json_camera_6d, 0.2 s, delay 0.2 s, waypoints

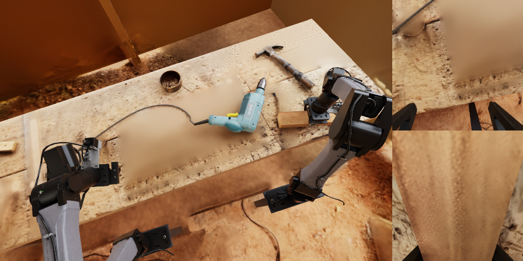R 493 -56 875, 10 39 92, 1 92 -39, 64. L -310 135 681, 0 0 100, 100 -8 0, 92. Camera 855, -10 -39 -92
{"right": {"position": [0.493, -0.056, 0.875], "rotation": [0.995, -0.051, -0.083, 0.015, 0.921, -0.390], "gripper": 0.064}, "left": {"position": [-0.310, 0.135, 0.681], "rotation": [-0.084, -0.996, 0.000, 0.996, -0.084, -0.001], "gripper": 0.092}}

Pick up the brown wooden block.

{"right": {"position": [0.477, -0.069, 0.817], "rotation": [0.996, -0.043, -0.082, 0.007, 0.922, -0.387], "gripper": 0.024}, "left": {"position": [-0.310, 0.136, 0.680], "rotation": [-0.073, -0.997, -0.004, 0.997, -0.073, -0.009], "gripper": 0.092}}
